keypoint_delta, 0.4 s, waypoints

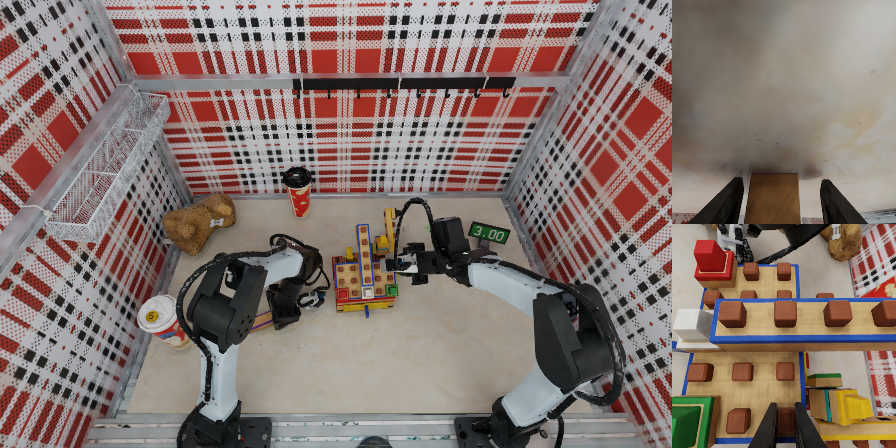R 137 758 489, -75 59 31, -7 -53 84, 13. L -168 882 402, -36 92 -14, 33 -2 -94, 53. Camera 899, 0 77 64, 100 1 0

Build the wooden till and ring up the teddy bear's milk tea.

R500500500499493511501507489 L500495502496499497492496505
